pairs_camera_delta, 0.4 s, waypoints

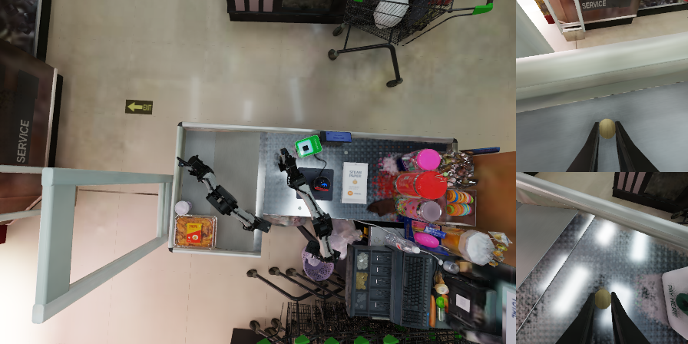R 151 -94 1268, -27 -61 74, 92 -39 2, 21. L -445 -38 1336, -72 -14 68, 23 -97 5, 21. Camera 1308, 0 -4 -100

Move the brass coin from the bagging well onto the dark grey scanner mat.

R: position x=+73 y=+93 z=-98 rotation rx=-0.7 ry=+0.7 rz=+10.3 grip=-4 | L: position x=+98 y=+32 z=-24 rotation rx=-0.8 ry=+2.0 rz=+10.1 grip=-4
